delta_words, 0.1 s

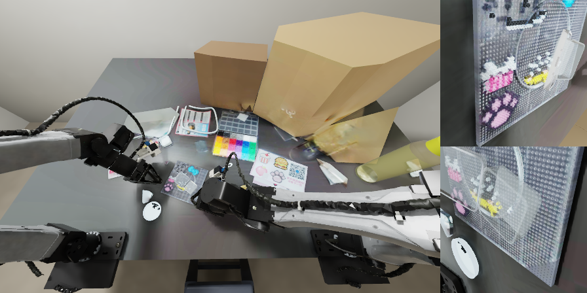R -72 494 72, -70 70 13, 67 71 -19, 32. L -222 487 136, 67 70 -24, 69 -71 -14, 38. Camera 541, 1 87 50, 100 -1 0

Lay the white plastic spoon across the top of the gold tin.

R right 22 up 17 away 10 tipaway 6 ccw 12 tipright 5 open 1 L left 9 up 11 away 37 tipaway 5 ccw 10 tipleft 10 open 2
